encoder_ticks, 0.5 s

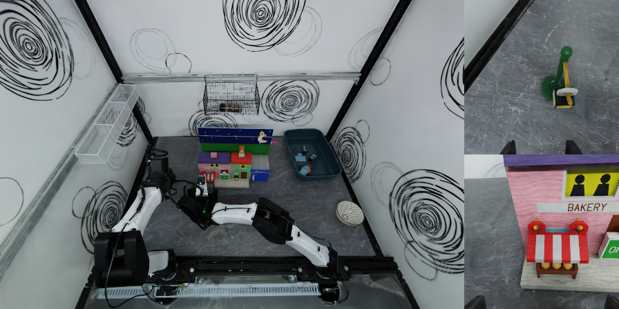R joints 69 142 108 -11 61 44, 332 187 92, 94 2 -35, 1 -100 -4, 87. L joints 3 74 48 -21 -18 -18, 351 371 157, 64 32 -70, 46 -89 0, 36. Camera -128 55 890, 64 0 -77, -1 -100 0
2838,3665,3276,1923,2738,2554,87,2081,2891,2593,1809,1847,1845,36

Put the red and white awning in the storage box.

2805,3706,3321,1912,2745,2528,88,2081,2886,2590,1805,1850,1847,37
